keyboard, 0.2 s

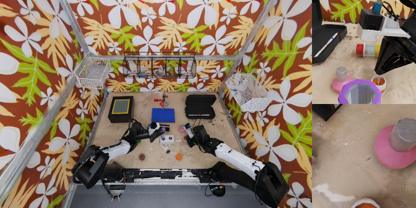R 215 825 361, -34 76 55, 84 0 53, 4. L 36 722 354, 96 16 24, 24 2 -97, 19. Camera 896, -1 78 63, 100 1 0

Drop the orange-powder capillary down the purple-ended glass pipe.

R> x2 L> w1 x13
